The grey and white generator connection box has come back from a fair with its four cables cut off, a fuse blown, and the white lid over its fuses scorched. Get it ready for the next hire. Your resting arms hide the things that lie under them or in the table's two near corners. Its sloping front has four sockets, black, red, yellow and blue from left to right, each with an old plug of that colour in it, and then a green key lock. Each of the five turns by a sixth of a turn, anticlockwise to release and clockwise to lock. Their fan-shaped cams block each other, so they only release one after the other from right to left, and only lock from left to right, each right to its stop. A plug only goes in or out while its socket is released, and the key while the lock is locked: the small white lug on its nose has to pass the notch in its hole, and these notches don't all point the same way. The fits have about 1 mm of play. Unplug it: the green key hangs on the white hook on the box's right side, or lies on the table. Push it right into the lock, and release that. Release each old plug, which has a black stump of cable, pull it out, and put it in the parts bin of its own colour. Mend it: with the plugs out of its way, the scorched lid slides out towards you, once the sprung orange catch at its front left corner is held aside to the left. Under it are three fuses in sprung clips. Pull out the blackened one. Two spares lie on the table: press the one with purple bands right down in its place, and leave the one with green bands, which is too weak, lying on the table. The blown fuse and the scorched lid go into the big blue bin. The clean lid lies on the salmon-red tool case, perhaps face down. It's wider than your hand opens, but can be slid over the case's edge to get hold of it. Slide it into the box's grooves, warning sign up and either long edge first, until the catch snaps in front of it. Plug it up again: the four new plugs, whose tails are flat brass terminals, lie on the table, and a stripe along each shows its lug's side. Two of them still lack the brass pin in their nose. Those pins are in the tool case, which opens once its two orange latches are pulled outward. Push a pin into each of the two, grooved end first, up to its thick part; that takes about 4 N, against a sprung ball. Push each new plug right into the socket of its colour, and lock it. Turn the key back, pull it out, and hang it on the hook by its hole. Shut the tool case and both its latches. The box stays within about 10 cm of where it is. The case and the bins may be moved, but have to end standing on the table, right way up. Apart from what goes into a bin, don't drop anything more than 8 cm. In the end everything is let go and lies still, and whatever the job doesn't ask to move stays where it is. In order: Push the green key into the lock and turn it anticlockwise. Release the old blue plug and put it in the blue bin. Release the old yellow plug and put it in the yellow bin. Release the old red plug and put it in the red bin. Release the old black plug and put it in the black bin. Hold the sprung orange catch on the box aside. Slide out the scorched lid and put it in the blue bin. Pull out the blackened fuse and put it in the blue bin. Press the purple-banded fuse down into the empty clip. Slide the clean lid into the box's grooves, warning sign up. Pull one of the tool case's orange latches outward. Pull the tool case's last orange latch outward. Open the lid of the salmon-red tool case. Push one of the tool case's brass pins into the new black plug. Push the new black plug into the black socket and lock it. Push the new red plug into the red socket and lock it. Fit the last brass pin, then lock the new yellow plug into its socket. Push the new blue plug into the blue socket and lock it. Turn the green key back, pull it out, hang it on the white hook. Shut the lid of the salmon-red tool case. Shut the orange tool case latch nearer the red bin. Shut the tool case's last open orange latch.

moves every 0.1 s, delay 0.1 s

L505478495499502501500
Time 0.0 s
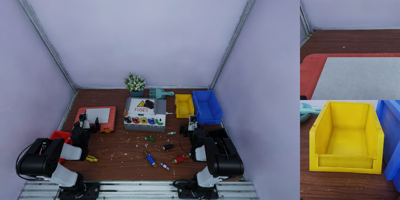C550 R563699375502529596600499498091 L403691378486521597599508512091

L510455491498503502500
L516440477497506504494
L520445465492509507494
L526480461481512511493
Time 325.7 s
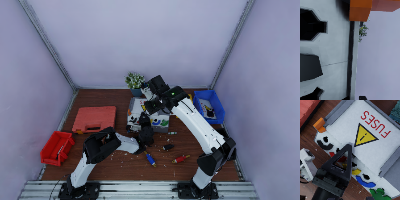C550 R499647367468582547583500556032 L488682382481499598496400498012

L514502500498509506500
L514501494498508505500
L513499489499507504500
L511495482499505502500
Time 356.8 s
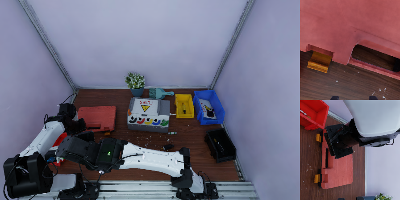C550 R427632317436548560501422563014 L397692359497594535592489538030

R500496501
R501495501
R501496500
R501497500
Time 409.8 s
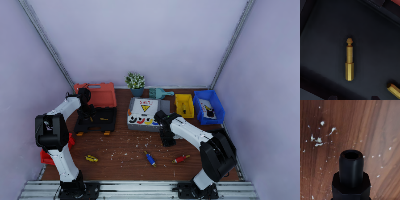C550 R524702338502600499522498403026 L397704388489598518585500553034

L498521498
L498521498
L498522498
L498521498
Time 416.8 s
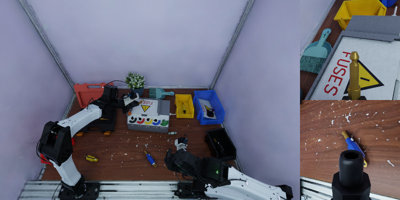C550 R520679309453576545583555494026 L484667387581547536523531408011

L533468481528522493490
L532468479529522492490
L530469477528521492490
L529470477528521492490
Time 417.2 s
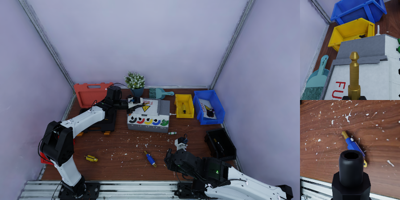C550 R520679309453576545583555494026 L493663382589537528508548413011

L528470475529521491490
L526470473529520491490
L525471471529520491490
L524470470529520491490
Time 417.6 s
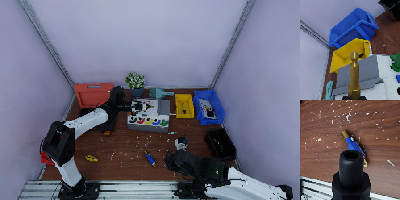C550 R520679309453576545583555494026 L500660375594527518495565424011

L522470470529520490490
L520473468529519489490
L518475467528519489490
L517476466528518489490
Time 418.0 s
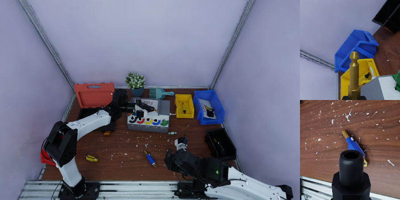C550 R520679309453576545583555494026 L507656368598518506488581442011

L515476465529518488490
L512477464529517487490
L511480464528517487490
L510480464528517486490
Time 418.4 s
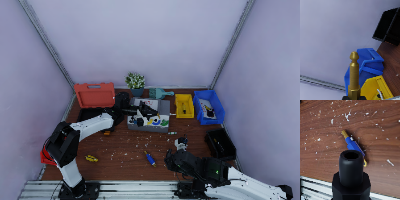C550 R520679309453576545583555494026 L511654359599510493488592463011

L510481464529516486490
L510482464528516486490
L511484464528516486490
L511486465528516486490
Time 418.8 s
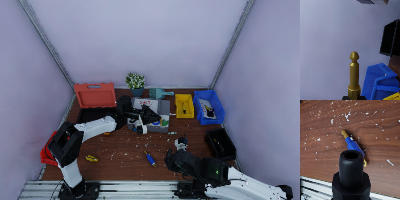C550 R520679309453576545583555494026 L515652349598503480494599485011

L512491466528516486490
L513493468527515486490
L518501471527515485490
L521504475527514485490
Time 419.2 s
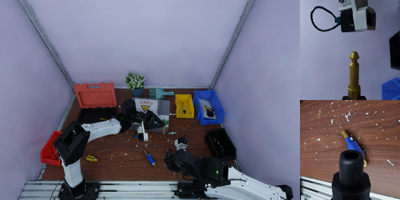C550 R520679309453576545583555494026 L519655341594499465503600506011

L517499482522511486490
L513497487518508487490
L510494491515506488490
L510495493513505489490
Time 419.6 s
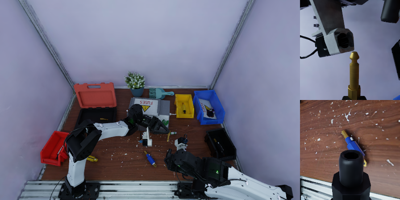C550 R520679309453576545583555494026 L525662336589498455512597519011

L509496493511504491490
L508494493510503492490
L506491493509503492490
L506490495509503492490
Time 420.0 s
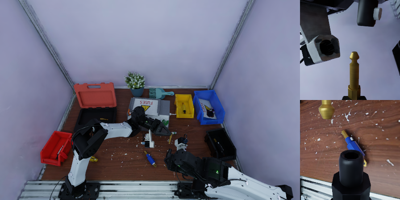C550 R520679309453576545583555494026 L527666335588497452517596524011

L506491495508502493490
L506492495507502494490
L506492495507502494490
L505490496506502494490
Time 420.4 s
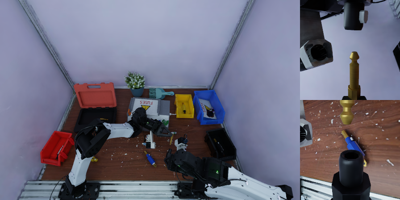C550 R520679309453576545583555494026 L529668334587497451519594527011

L503488496506502494490
L502486496505501495490
L501484496505501495490
L501484496504501495490
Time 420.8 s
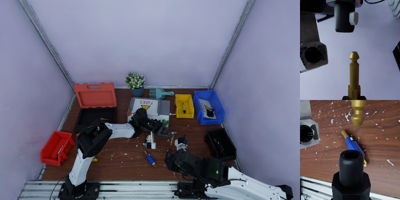C550 R520679309453576545583555494026 L530669334587497450520594528011

L501484496504501495490
L501485497504501496490
L501488498502501497490
L500491499
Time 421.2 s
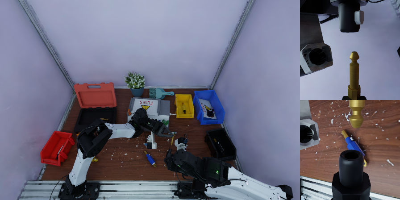C550 R520679309453576545583555494026 L530668334586495449523592531011

L499493499
L499496499
L499496499
L499497499
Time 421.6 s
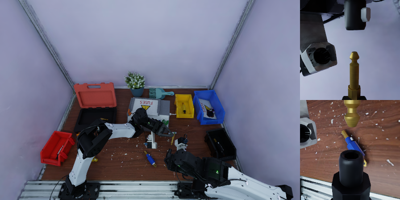C550 R520679309453576545583555494026 L530666333586495449525592532011

L499497499
L499497500
L499497499
L499497499
L500498499
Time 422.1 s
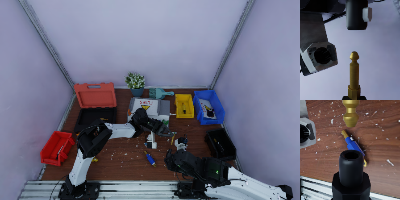C550 R520679309453576545583555494026 L530666333586494449525592531011

L500499500
hold
L500502500
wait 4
L500502500
L499505498499499501490
L498507495498498501490
L498507495
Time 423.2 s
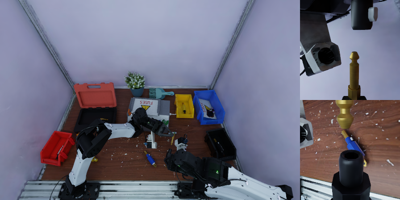C550 R520679309453576545583555494026 L530666333586494449525592531011

L498505495498498499490
L499502497498497498490
L498503498498496498490
L500503499498496499490
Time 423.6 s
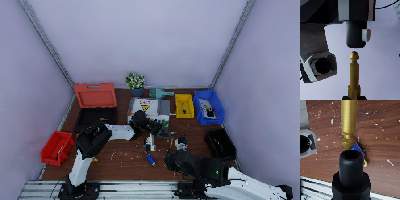C550 R520679309453576545583555494026 L529668330586494449524593529011

L501501501499496499490
L501499502499497499490
L500500501499497499490
L500501500
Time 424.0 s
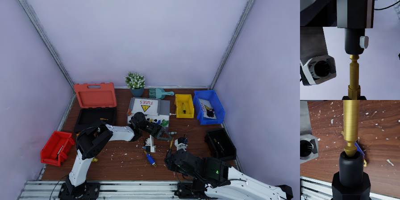C550 R520679309453576545583555494026 L528669330586493449524593528011

L500501499
hold
hold
hold
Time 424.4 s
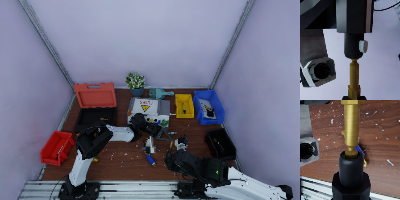C550 R520679309453576545583555494026 L528669329586493450524593528011

L500499502
L500499502
hold
hold
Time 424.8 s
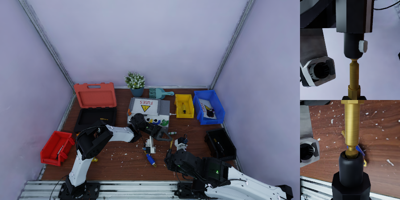C550 R520679309453576545583555494026 L528669329587493451524593528011

hold
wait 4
L500501499501501501490
L500502498502502501490
L499502496
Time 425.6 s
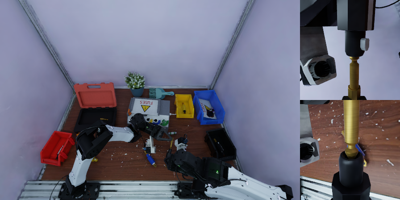C550 R520679309453576545583555494026 L528669329587492452524593528011

L499503495
L499504493
L498506492
L498506490
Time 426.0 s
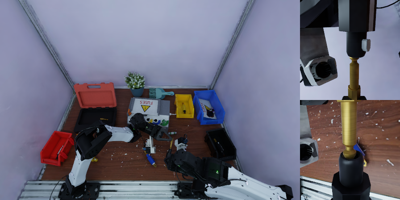C550 R520679309453576544583555494026 L528669329587493452524593529011

L498505488
L498504489
L498504490
L498504491
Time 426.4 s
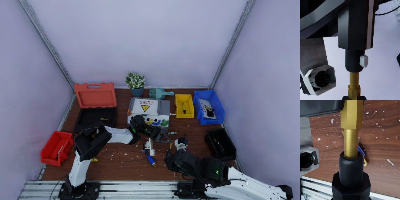C550 R520679309453576544583555494026 L527670326587494451522593528011

L498503492
L499502494
L499502496
L500501498
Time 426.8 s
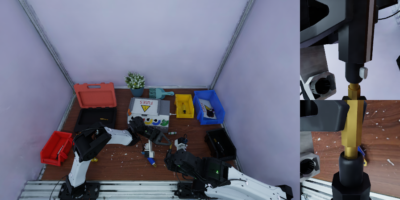C550 R520679309453576544583555494026 L527671324587494451522593528011

L500501498
L500501498
L500501498
L500502498
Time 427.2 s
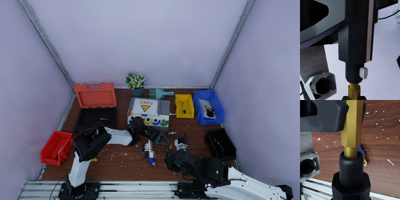C550 R520679309453576544583555494026 L527671324587494451523593528011

L500502498
L500502498
L500502499
L500502499
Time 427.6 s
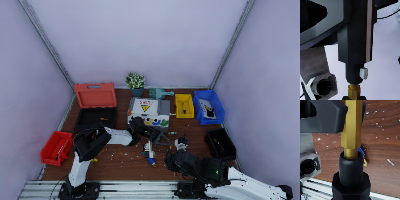C550 R520679309453576544583555494026 L527671324587494451524592530011

L500502499
L500502499
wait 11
R500499502501501500490 L499503497
R501497505503502500490 L499504494499502501490
R501495507504503501490 L498505492499503501490
R501494508504504501490 L498504491499504501490
R500493509505504502490 L497505490499505502490
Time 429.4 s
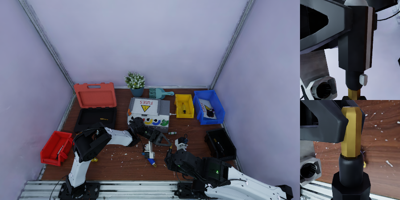C550 R521679309454576545584555494026 L527671323587494450524592530011

R500491511506504502490 L496506488499506502490
R500490513507505502490 L495507485499507502490
R501489514507506503490 L495508484499508502490
R501489514507506503490 L495509481499509503490
R501489514507506502490 L494510478499510504490
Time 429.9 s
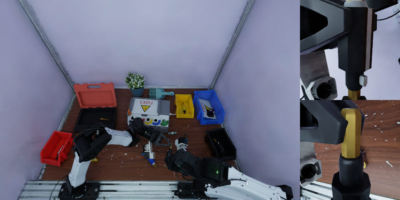C550 R521679309454576546584555494026 L527671323587493451524592530011

R501489514507506502490 L493512476498511504490
R501489514507506502490 L493512474498512504490
R500489514507506503490 L493512475498512505490
R501489514507506503490 L493512475498512505490
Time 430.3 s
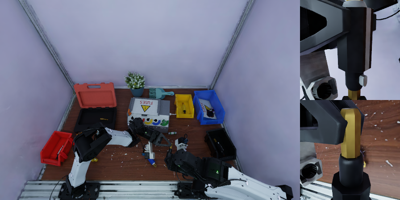C550 R521679309453576545584555494026 L527671323587493451525592531011

R501489515508506502490 L493511475498512505490
R501489515508506503490 L493511475498512505490
R501488515508507503490 L493511476498512505490
R501488515508507503490 L493511476497512505490
R501489515508507503490 L493511476497512505490
R501488515508506502490 L493511476497512505490
R500494508504503501490 L495509483498509504490
R500500500500500500490 L496506490499506503490
R500500500500500500525 L498504495499503502490
R500500501500500500525 L499501501500500501490
R499500501500500500517 L500500502
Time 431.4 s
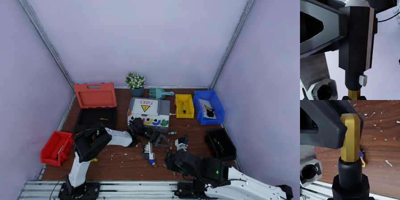C550 R521679309454576546584554494040 L527672322586494449525592531011

R498500499 L500498507
R505488492499500501500 L500498507
R512477486498500502500 L500497507
R516472484498501502500 L500497507
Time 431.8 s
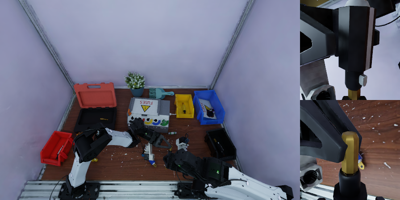C550 R522677309454575547583555493049 L527672321585494448525592531011

R516478494496509505500 L500497507
R514489503494516506500 L500497506
R511498505494514504500 L501497504
R507500503496508503500 L501497504
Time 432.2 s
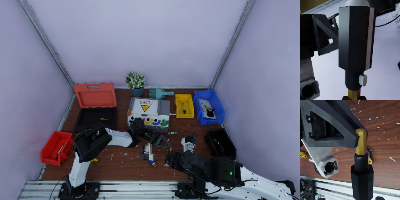C550 R524669308452572549578561487049 L527672321585494448524592530011

R504498505496509505505 L491496515497496500490
R503496509495511508505 L482495527495495501490
R501495509495511509500 L479495530494494501490
R499492512496512512500 L485493533490493503490
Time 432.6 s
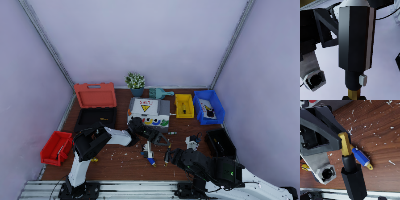C550 R527668311456571554573564474054 L525672326588494453522593529011

R496490513496512515500 L494492530486493505490
R497488517496515518500 L503489532483491506490
R498487518497516519500 L510487537481489507490
R501486518499515519506 L513488542479486508490
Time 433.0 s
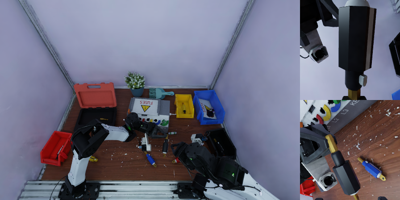C550 R530664318459566563557572461054 L523670336592493461516596521011

R504486519500514519506 L515490543478485509490
R508485521502514519500 L515493543477485509490
R508485521503513518500 L514495543476485509490
R506484521504512518500 L511497543476484509490
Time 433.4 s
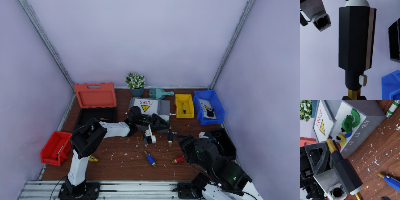C550 R536659325465557574533582453059 L527664348597494475508600506011

R504483522505511518500 L509500544475484509490
R504483526506512519506 L508502543475484508490
R504484527506511518506 L506502541477485507490
R499488521505506514500 L504505532482488505490
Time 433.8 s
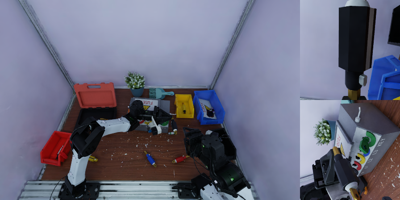C550 R541654333473547584510588454063 L531661359600498491501599487011

R492494521504502510500 L503509525484491505490
R487502521502498507500 L503511520487493504490
R487506522501498505500 L503509518489494503490
R488506519500497504500 L502506516491495502490
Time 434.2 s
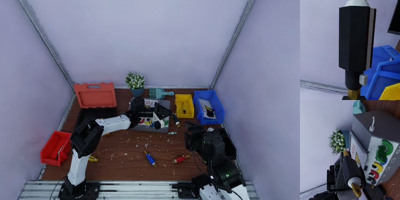C550 R543652339476541588498591458065 L532661365600502500498597475011

R489503515501497504500 L501505514493496501490
R490502513501497504500 L501504512494496501490
R489504512501497503500 L502504511495497500490
R490506512501497503500 L502503511495497500490
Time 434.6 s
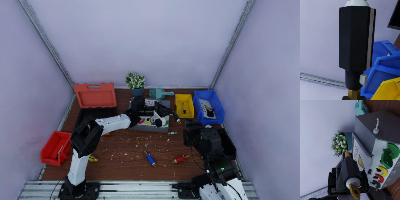C550 R542652344476539589495591458065 L532661368600505505497595469011

R490507511500497503500 L502502511495498500490
R491506509500497502500 L502502509496498500490
R492504506500497502500 L501503508497499499490
R493504504500497501500 L501504506
